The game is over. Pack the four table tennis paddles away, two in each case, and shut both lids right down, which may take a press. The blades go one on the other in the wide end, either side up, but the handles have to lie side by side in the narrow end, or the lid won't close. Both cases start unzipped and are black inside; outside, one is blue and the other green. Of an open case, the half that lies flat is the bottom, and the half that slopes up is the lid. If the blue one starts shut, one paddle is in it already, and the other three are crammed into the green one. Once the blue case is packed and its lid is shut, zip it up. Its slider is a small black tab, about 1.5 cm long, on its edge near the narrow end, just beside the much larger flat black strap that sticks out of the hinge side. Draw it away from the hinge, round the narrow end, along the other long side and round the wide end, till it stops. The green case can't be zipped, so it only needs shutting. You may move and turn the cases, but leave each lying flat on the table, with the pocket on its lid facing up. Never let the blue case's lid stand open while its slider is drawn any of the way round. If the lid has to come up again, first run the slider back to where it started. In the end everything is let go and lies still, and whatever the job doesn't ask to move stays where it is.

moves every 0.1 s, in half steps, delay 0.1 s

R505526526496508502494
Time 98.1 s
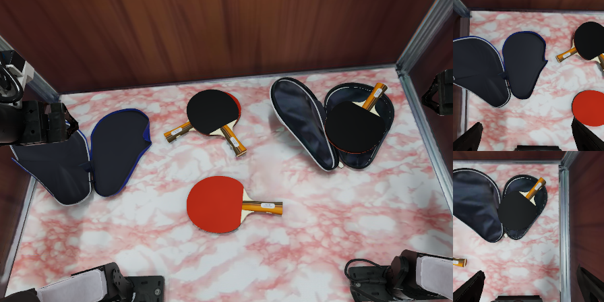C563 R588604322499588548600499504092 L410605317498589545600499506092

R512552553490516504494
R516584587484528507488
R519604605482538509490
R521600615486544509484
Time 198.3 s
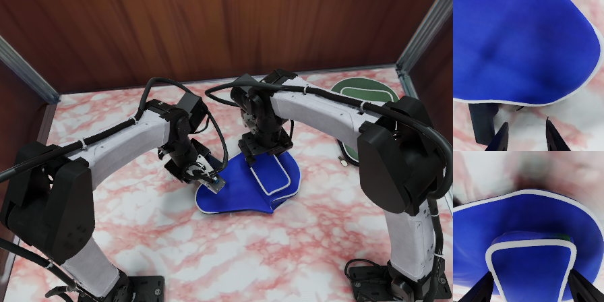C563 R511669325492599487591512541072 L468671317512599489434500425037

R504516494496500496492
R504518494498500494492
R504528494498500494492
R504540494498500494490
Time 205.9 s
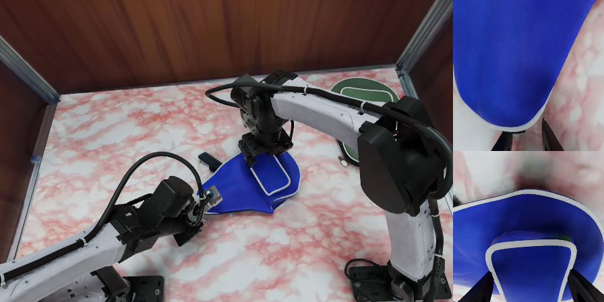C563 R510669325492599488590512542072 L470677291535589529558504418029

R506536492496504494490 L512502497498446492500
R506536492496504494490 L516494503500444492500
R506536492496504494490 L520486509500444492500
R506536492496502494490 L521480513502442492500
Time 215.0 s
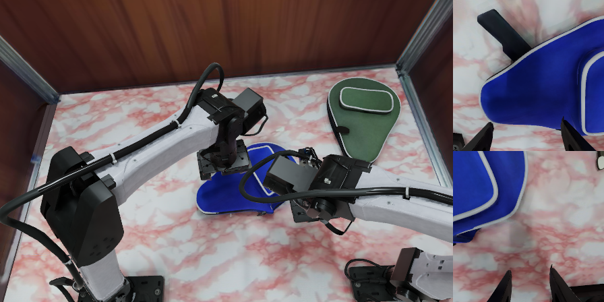C563 R532662288513596525599486502036 L487661313497600492597504522069

R353504471551560520500 L527550489485494487500
R376510499543548522500 L517544487490496492500
R411524514535536520500 L505552480488498497500
R459532528526524511500 L497558476486498499500
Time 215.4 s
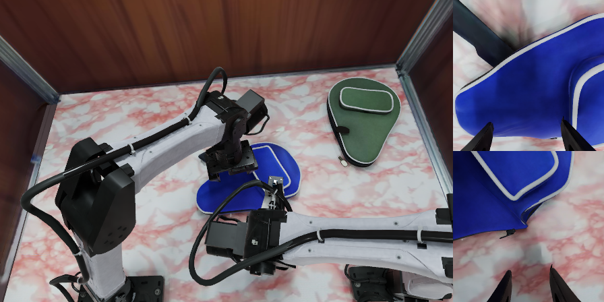C563 R511666283513591539597495478036 L492666314503600491597499523069

R485534531518514507500 L497558476486498499500
R497518524514506503500 L497544476488498499500
R509512516510504496500 L497530478488500499500
R513508515508504494500 L497522478488500499500
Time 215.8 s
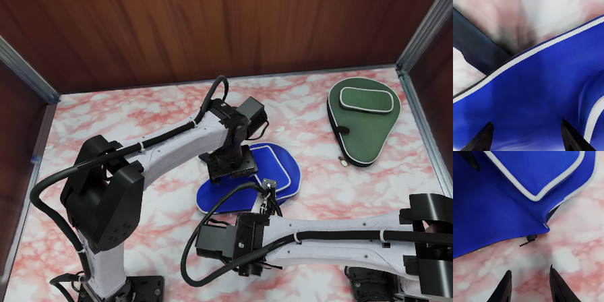C563 R507669285510590542597501474036 L491671314503599490597500524069

R513508515508504494500 L497522480488500499500
R513508513508502494500 L499522480488500499500
R511508513508502494500 L499522480490500500500
R513508513508502494500 L499520480490500500500
R511508513508502494500 L497520480490498500500
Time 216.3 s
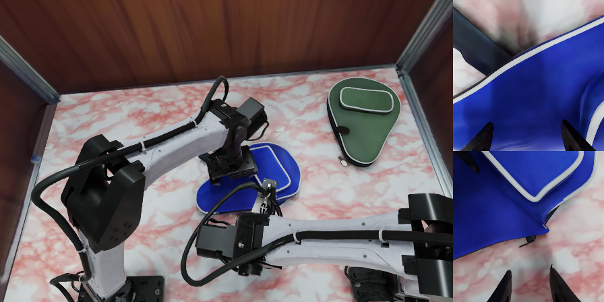C563 R507669285511590542597501474036 L491671314502599490597500524069

R513508513508502494500 L497520482490498500500
R511508513508502494500 L497520480490498500500
R511508513508502494500 L497518480490500500500
R511508513508502494500 L497518480490500500500
R511506513508502494500 L497520482490498500500
R511506513508502494500 L497520482490498500500
R512506511506502496500 L497518480490500500500
R510506508506502496500 L497518480490500500500
R510506508506502496500 L497520480490500500500
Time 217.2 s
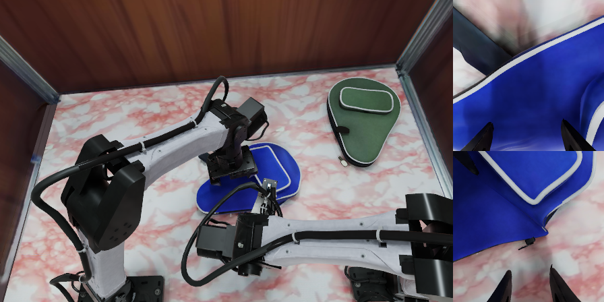C563 R508670285512589543597500474036 L491671314503599490597500524069

R508504508506502498500 L497520482490500500500
R508504508504502498500 L497518482490498500500
R508504506504502496500 L497520480490500500500
R508504506504502496500 L499518480490500500500
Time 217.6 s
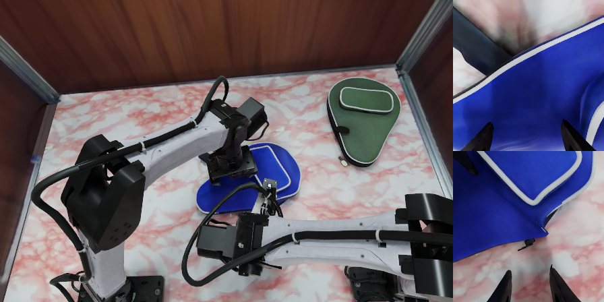C563 R508670286512589544597500474036 L491671314503599490597500524069

R508504506 L497518480490500500500
R508502508 L497520482490498500500
R508502508 L497518482490498500500
R506502508 L497518482490500500500
R506502506 L497518480490500500500
R506502506 L499518482490500500500
R506504508 L499518482490500500500
R506502508 L499520482490500498500
R508502506 L499520482490500498500
R508502506 L497518480490500500500
R508514510504504498500 L495526486490500500500
R509526514504504498500 L490532492490500500500
R513534517504504496500 L492532490490500500500
R517534519504502494500 L491532488488500499500
R517528521504502494500 L491530484488500499500
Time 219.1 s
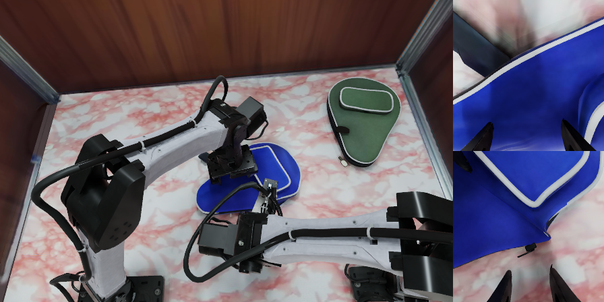C563 R508674287511589544596501472036 L492671314504599489597499524069

R517522523504500494500 L493530484488500501500
R515514519504498494500 L491530484490500502500
R511508513504498494500 L491530484490500502500
R510506506504498494500 L491530484490500502500
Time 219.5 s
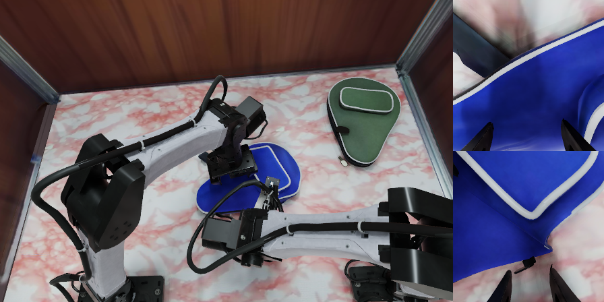C563 R509676289512589544596501471036 L492671314504599489597499524069

R510506506504498494500 L491530484490500502500
R510506506504498494500 L491530484490500502500
R510504506504498494500 L491530484490500504500
R510504506504498494500 L491530484490500504500
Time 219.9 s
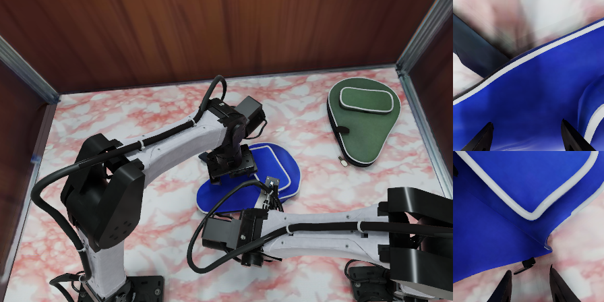C563 R509676289512589544596501471036 L492671314505599489597498524069

R508504506504498494500 L491530484490500504500
R508504506504498494500 L491530484490500504500
R508504506504498494500 L491530484490500504500
R508504506504498496500 L491528484490500504500
R508504506504498496500 L491528484492502504500
R508504506 L491528484492502504500
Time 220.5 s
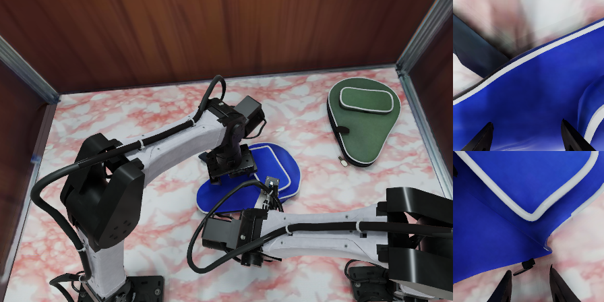C563 R509676289512589544596501472036 L492672314506599488597498525069

R508502504 L491528484492502506500
R506502504 L491528484492502506500
R506502504 L491528484492502506500
R506502504 L491528484492502506500
R506502504 L491528484492502506500
R506502504 L491528484492502506500
R506502504 L491528484492502506500
R506502504 L491528484492502506500
R504502504 L491528484492502506500
R504502504 L491528484492502506500
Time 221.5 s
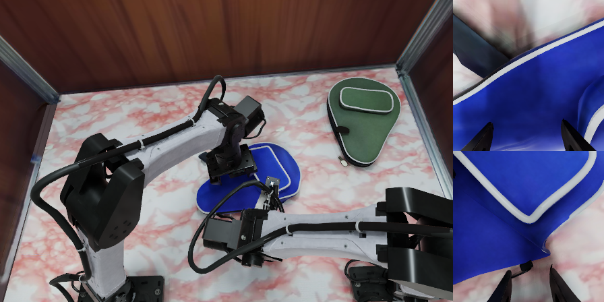C563 R510677290513588545596500472036 L492672314506599488597497525069

L491528484492502506500
L491528484492502506500
L491528484492502506500
L491528484492502506500
R506492506500500502491 L491528484492502506500
R512484511502500504491 L491528484492502506500
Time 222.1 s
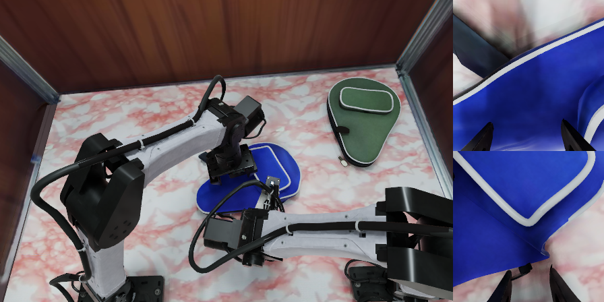C563 R510677290513588545596500472032 L492672314506599488597497525069

R522482507502494504500 L491528484492502506500
R528480505502488506500 L491528484492502506500
R528482503500476506500 L491528484492502506500
R528486499498466504500 L491528484492502506500
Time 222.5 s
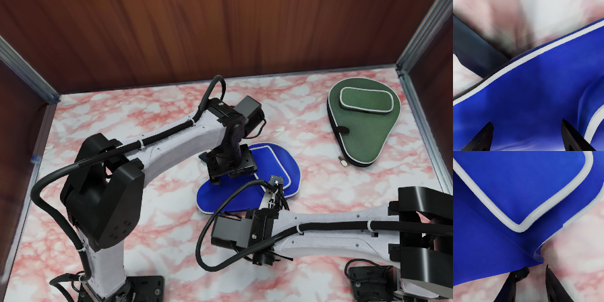C563 R513677290507589546597504478028 L492672315506599488597497525069

R526486501498458500500 L491528484492502506500
R524486503498454498500 L491528484492502506500
R520488507500450496500 L491528484492502506500
R518488507502450496500 L491528484492502506500
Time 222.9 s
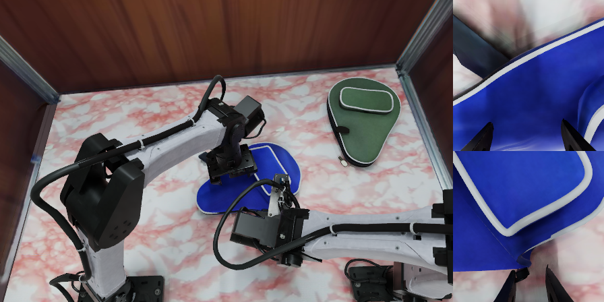C563 R516677291496589546600505499028 L492672315506599488597497525069

R516488509502448496500 L491528484492502506500
R516488509502448496500 L491528484492502506500
R517490513504448496500 L491528484492502506500
R517490515504448498500 L491528484492502506500
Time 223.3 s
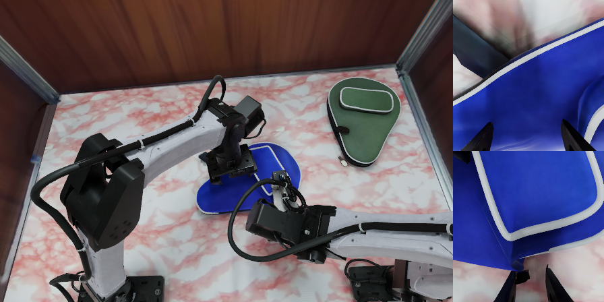C563 R519677293485588544597505523028 L492672315506599488597497525069

R521490517504452498500 L491528484492502506500
R523490519504458496500 L491528484492502506500
R523490521504470498500 L491528484492502506500
R525492523504480498500 L491528484492502506500
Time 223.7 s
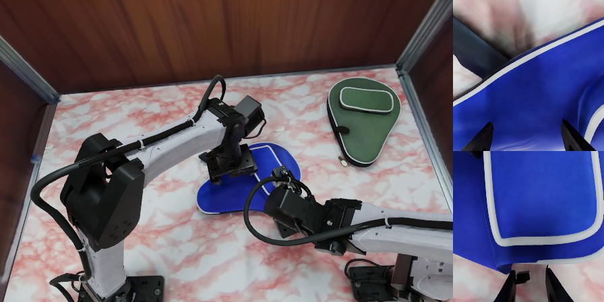C563 R522676296476588540590506543028 L492672315506599488597497525069

R531492525506490498500 L489528481492502506500
R533494527506496498500 L489528481492502506500
R535494530506498498500 L489528481490502506500
R535492530506498498500 L487528479490502506500
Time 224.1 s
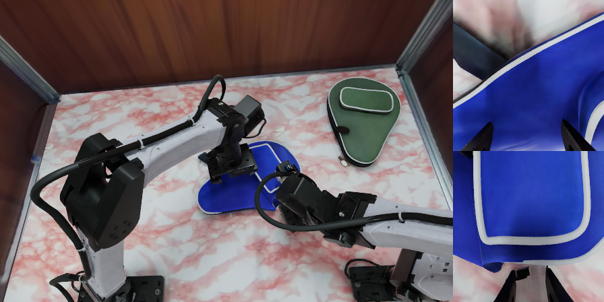C563 R526677299474588539588505546028 L492672315506599489597496525069

R533492527506492498500 L489528479490502506500
R529492527506486498500 L489528479490502508500
R523490525508474500500 L489528479490502508500
R519490525508462500500 L489528479490502506500
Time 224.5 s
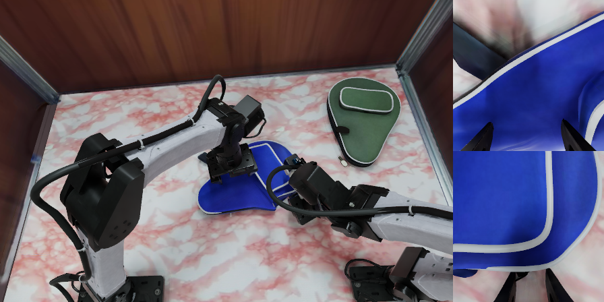C563 R531677303473588539586504550028 L492672315506599489597496525069

R509488528508454500500 L489528481492502506500
R497486530508448502500 L489528479490502506500
R493488524504446502500 L489528479490502506500
R491490520500444500500 L489528479490502506500
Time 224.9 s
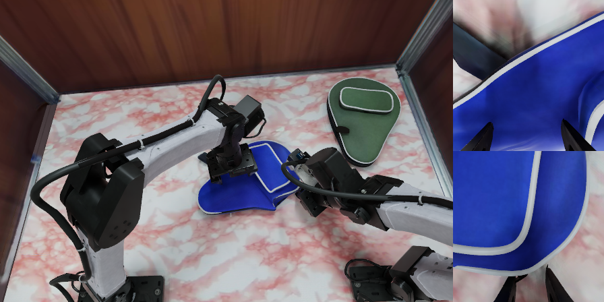C563 R535678307467588534575502566028 L492672315506599489597496525069

R489484524500442500500 L489528479490502508500
R489482528502442502500 L489528479490502506500
R488482536502446502500 L489528479490502506500
R488480540504450502500 L489528479490502506500
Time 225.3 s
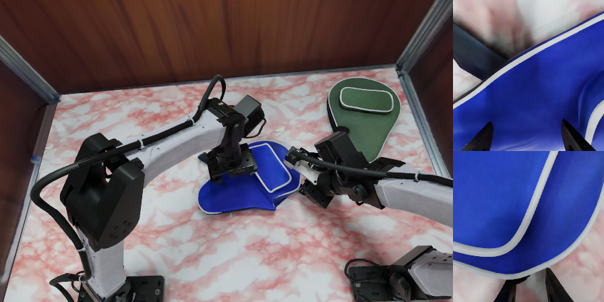C563 R537679310463591521557504582028 L492672315506599489597496525069

R488480544504454502500 L489528479490502508500
R490480548506454502500 L489528479490502508500
R488478552508452502500 L489528479490502506500
R488478554508450500500 L489528481492502506500
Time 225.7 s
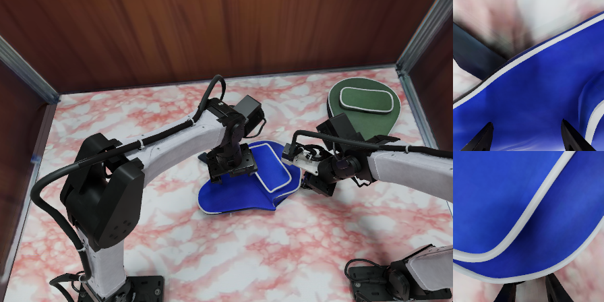C563 R538679315463592510538505592028 L492672315506599489597496525069

R486478553510450500500 L489528479490502506500
R484480555510448502500 L489528479490502506500
R483482557512448501500 L489528479490502506500
R485482559512448497500 L489528479490502508500
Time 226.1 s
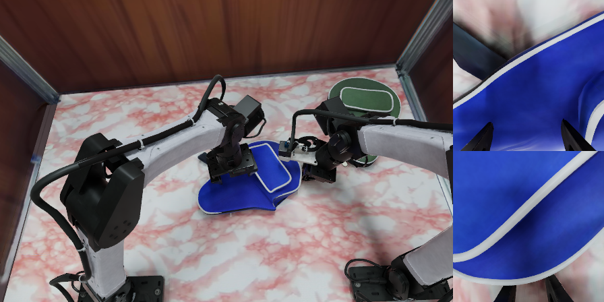C563 R538680321466594500515506599028 L492672315506599489597496525069

R478482555512448497500 L489528479490502508500
R470482555514448499500 L489528479490502506500
R466482555514454501500 L489526481492502506500
R464482554512458501500 L489528479490502506500
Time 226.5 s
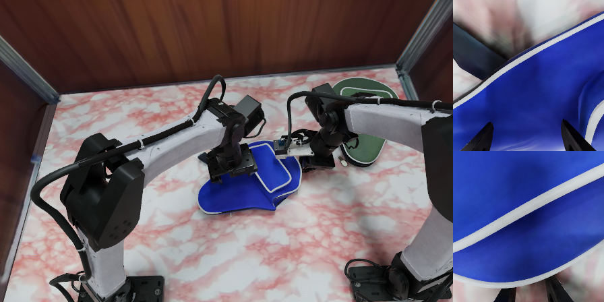C563 R538680326472596492492505599028 L492672315506599489597496525069

R462482552512462501500 L489528479490502506500
R460482550512464503500 L489528479490502506500
R458482548510468502500 L489528479490502508500
R456482548510472502500 L489528479490502508500
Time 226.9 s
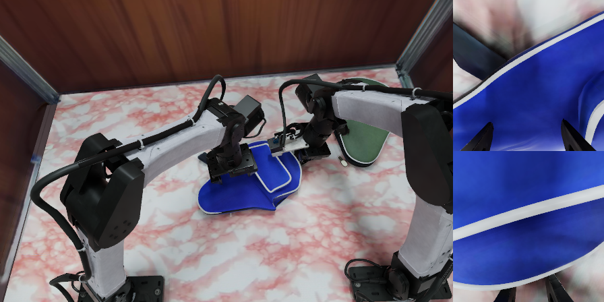C563 R536681332477597489475505597028 L492672315506599489597496525069

R454482546510472502500 L489528479490502506500
R452482546510470502500 L489528481492502506500
R450484544510466504500 L489528479490502506500
R448484542510462504500 L489528479490502506500
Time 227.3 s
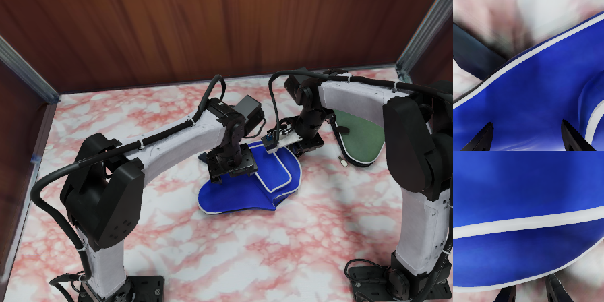C563 R532681337483598487462505592028 L492672315506599489597496525069

R444484540510462504500 L489528479490502506500
R440484539510466504500 L489528479490502508500
R436484541508478506500 L489528479490502508500
R434484541506490508500 L489528479490502506500
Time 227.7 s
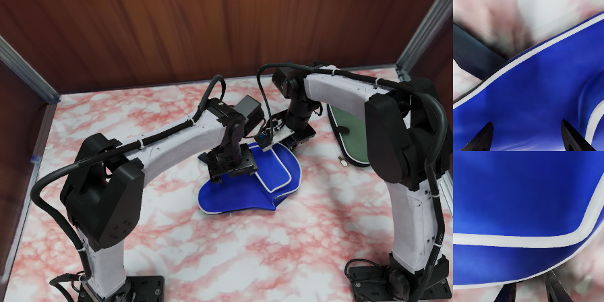C563 R528681343488598487448505585028 L492672315506599489597496525069

R432484543506496510500 L489528481492502506500
R432484543504498510500 L489528479490502506500
R441484531504500510500 L489528479490502508500
R449486520505500512500 L491528476490502508500
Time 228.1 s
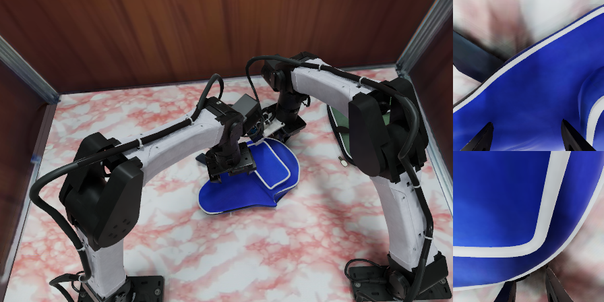C563 R524681348490598486446506584028 L491672316507599490596496526069

R477472515507500514506 L493528476490504506500
R499462516511496517506 L493528476490504506500
R507436518511496517505 L493528474490504506500
R511408521509498514500 L493526474490504506500
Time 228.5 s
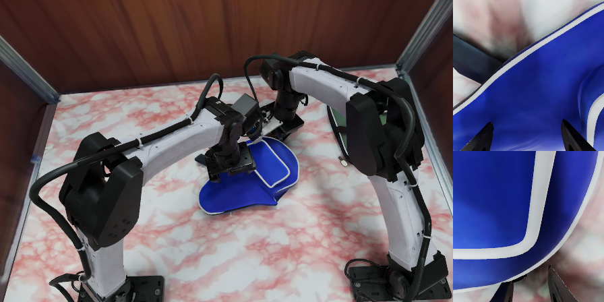C563 R524680350488599488445503584034 L491672316507599490596496526069

R509402520503498512500 L491528474490504508500
R499404524503498512500 L493528474490504508500
R491414524507498512500 L493526474490504506500
R491432518505498512500 L493526474490504506500
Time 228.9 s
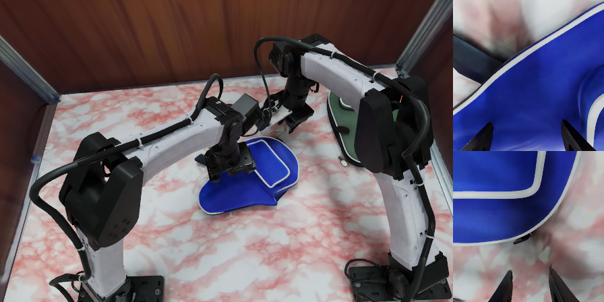C563 R528670352488599488446504584035 L491672316507599490596496526069

R488452509504498510500 L493526474490504506500
R486466507504498510500 L493526474490504508500
R484482501502500510500 L491528474490504508500
R484490497502500510500 L493526474490504506500
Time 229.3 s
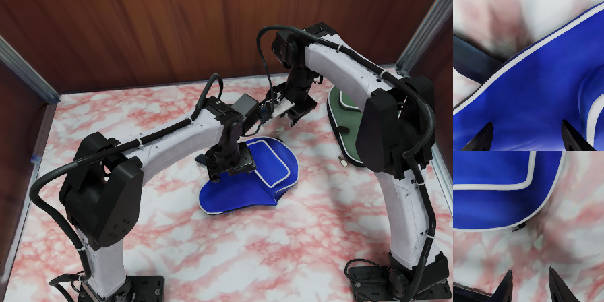C563 R529667353488599489445502583035 L491672316507599490596496526069

R484490497500500510500 L493526476490504506500
R486488493498500510500 L493528474490504506500
R484482495500500510500 L493526474490504506500
R484484495500500510500 L491526474490504508500
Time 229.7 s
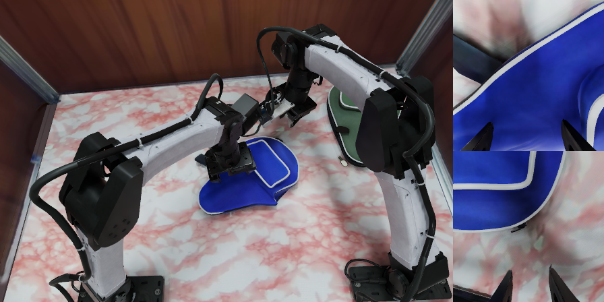C563 R529668353488599489445502583035 L491672316507599490596496526069

R484484495500500510500 L493528474490504508500
R484484495500500510500 L493528474490504506500
R484484493500500510500 L493526476490504506500
R486484493498500510500 L493526474490504506500
R484482493498500510500 L493528474490504506500
R484480495500500510500 L493526474490504506500
R484480497500500510500 L491526474490504508500
R484480497500500510500 L491526474490504508500
R484480499502500510500 L493526474490504506500
R492444490503516512500 L497480480494504504500
R503406478507532512500 L501434482496504500500
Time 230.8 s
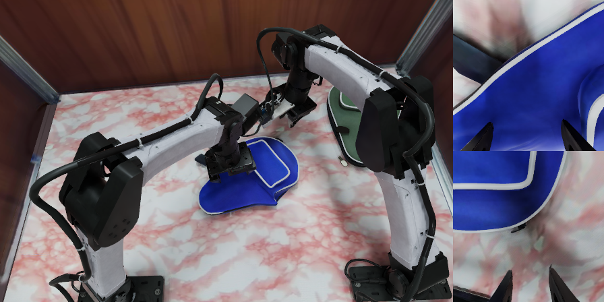C563 R529668353488599488445503584035 L491672316506599489596497526069

R530376453509566514500 L482398493506504500500
R551354438515594517500 L479368521524504495500
R568356419511614521500 L437366531536506494500
R572372405505622522500 L402374538546506494500
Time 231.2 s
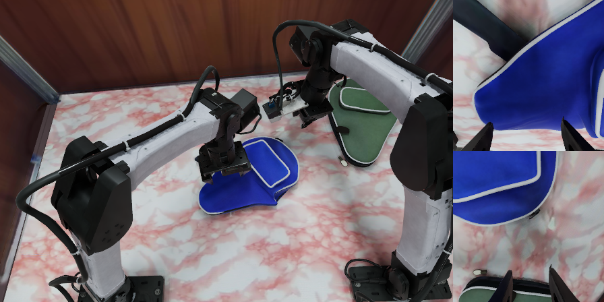C563 R539651343483599501480496598035 L486659314503599490597500525069

R569390397499622526500 L371388528544506502500
R563398397497620528500 L361402514542506510500
R546406408497606530500 L366406504539508514500
R532414417497592532500 L366404500539508516500
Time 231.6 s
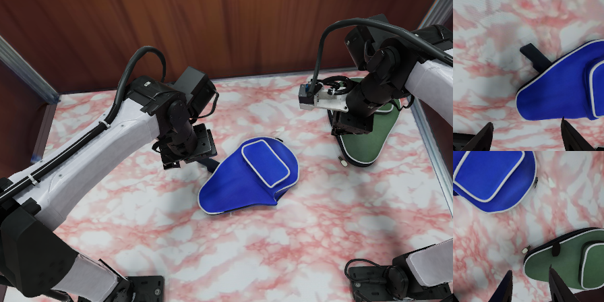C563 R553635328480597516538493592035 L465643318502599511596495526069

R517438437495568528500 L382412495535508518500
R506454450495552526500 L396422489531506517500
R495472468495532520500 L423444487521506517500
R489482477497518518500 L439458487515504515500
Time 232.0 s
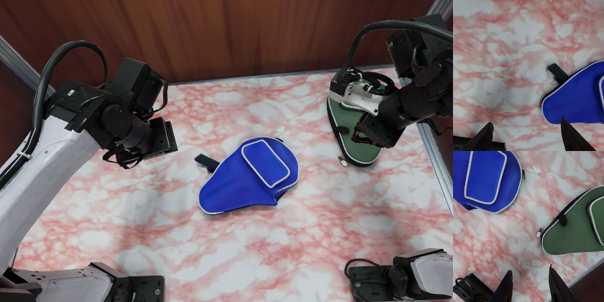C563 R558628320479595522564497576035 L448630317495596527597498525069

R486490489497508512500 L462474490510504510500
R488494495500502508500 L476482491506504506500
R488492497502500508500 L486488489504504504500
R488492495502500508500 L490488490
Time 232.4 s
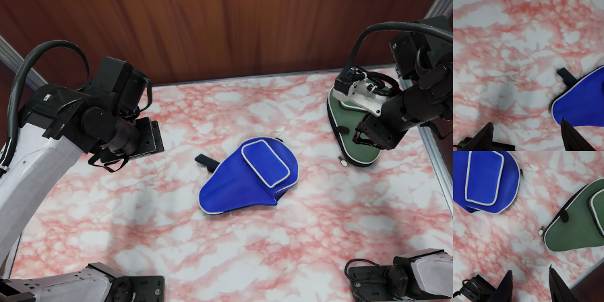C563 R558628320479595522567498575035 L445629317492595530597500524069

R488492495500500508500 L490488490
R488490495500500508500 L490488490
R488490495502500508500 L490488490
R488490495502500508500 L490488490
R488490495500500508500 L492488490
R488490495500500508500 L490488490
R488490495502500508500 L492488494
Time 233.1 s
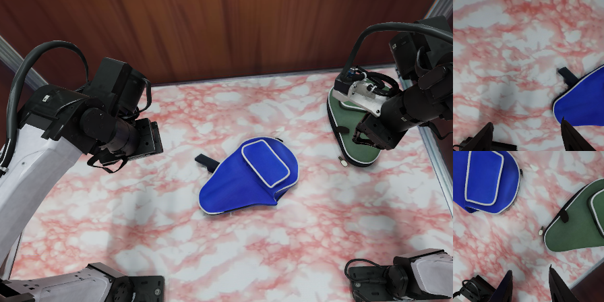C563 R558628320479595522567498575035 L444628317492595530597501523069

R488490495502500508500 L494492494
R488490495500500508500 L494492494
R488490495500500508500 L494492494
R488490495502500508500 L494492494
R488490495502500508500 L494492494
R488490495500500508500 L496494496
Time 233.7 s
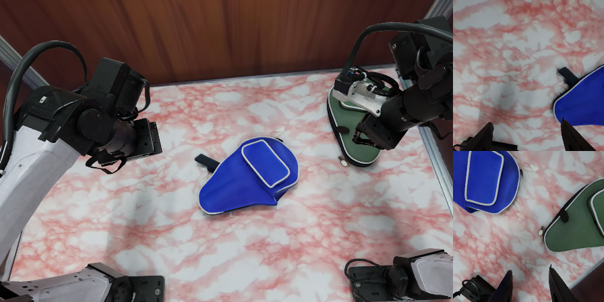C563 R558628320479595522567498575035 L444628316492595531597501523069

R488490495500500508500 L498496498
R488490495502500508500
R488490495502500508500
R488490495500500508500
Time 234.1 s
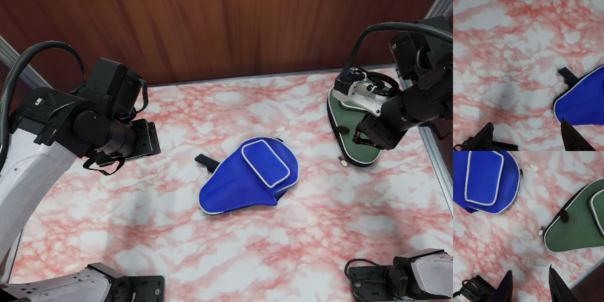C563 R558628320479595522567498575035 L443627316492595531597501523069

R488490495500500508500
R488490495502500508500
R488490495502500508500
R488490495500500508500
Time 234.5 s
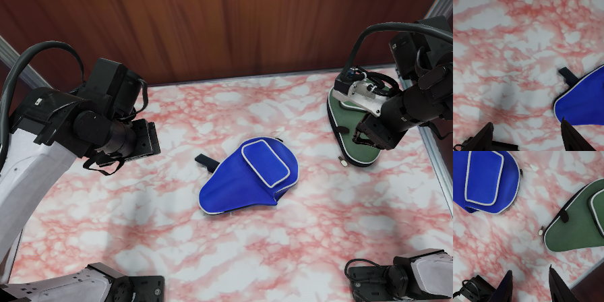C563 R558628320479595522567498575035 L443627316492595531597501523069

R488490495500500508500
R488490495502500508500
R488490495502500508500
R488490495500500508500
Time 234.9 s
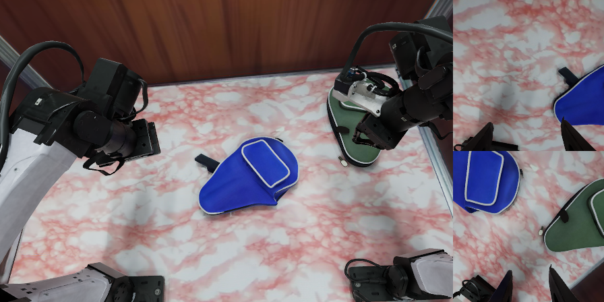C563 R558628320479595522567498575035 L443627316492595531597501523069

R488490495500500508500
R488490495502500508500
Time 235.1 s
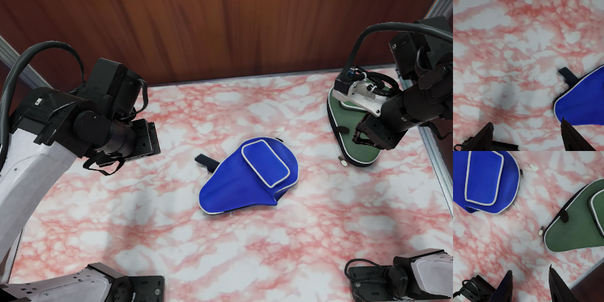C563 R558628320479595522567498575035 L443627316492595531597501523069

done
